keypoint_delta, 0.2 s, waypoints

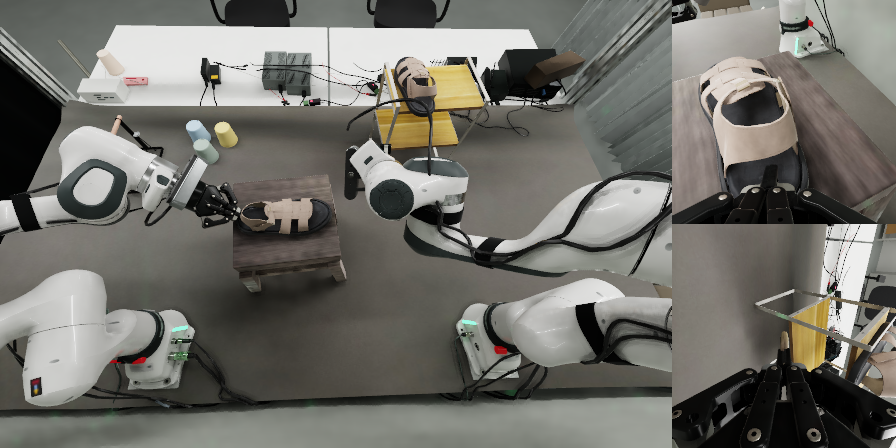R 147 614 451, 15 70 70, 0 -71 70, 3. L -230 627 286, 76 63 -18, -26 3 -97, 1. Camera 932, 2 92 40, 100 -2 0

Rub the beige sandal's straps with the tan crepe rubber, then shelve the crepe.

R482479481489511487489520483 L501518503496507502494508494
